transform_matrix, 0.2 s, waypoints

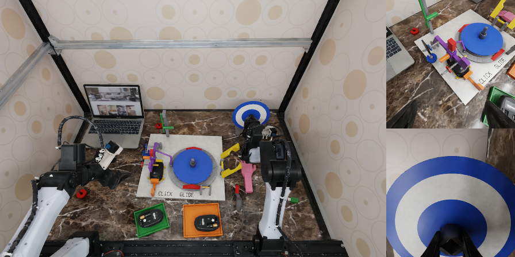R 555 -344 136, 97 -20 -11, -11 1 -99, 27. L 257 221 190, 54 -51 -67, -69 -73 0, 90. Camera -135 -54 879, 65 0 -76, -1 -100 0
right matrix: -0.205 -0.107 0.973 0.555 -0.979 0.009 -0.205 -0.344 0.014 -0.994 -0.107 0.136; gripper: 0.027
left matrix: 0.487 -0.686 0.541 0.257 -0.460 -0.728 -0.508 0.221 0.742 -0.002 -0.670 0.190; gripper: 0.090

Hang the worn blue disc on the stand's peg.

right matrix: -0.205 -0.109 0.973 0.555 -0.979 0.009 -0.205 -0.344 0.014 -0.994 -0.109 0.135; gripper: 0.000
left matrix: 0.487 -0.686 0.541 0.257 -0.461 -0.728 -0.508 0.221 0.742 -0.002 -0.670 0.190
